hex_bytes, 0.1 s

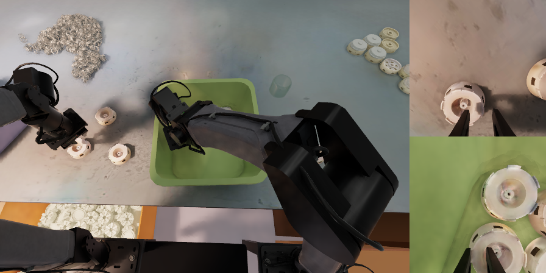R -70 547 268, -16 91 38, 93 1 37, 19. L -388 532 256, -15 97 17, 66 -3 75, 30. Camera 578, -1 90 43, 100 1 0

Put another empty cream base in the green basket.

80980980A7F97F6802EED7E77F98398227D9806ADA
